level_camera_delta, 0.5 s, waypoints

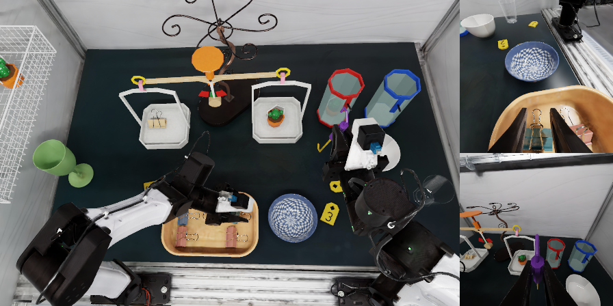R 178 556 275, -9 9 99, 100 1 9, 14. L -15 813 177, 81 56 -16, -21 1 -98, 32. Camera 876, -6 92 39, 100 7 0

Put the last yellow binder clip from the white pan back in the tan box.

R500500500500499499486 L474451503499499503501
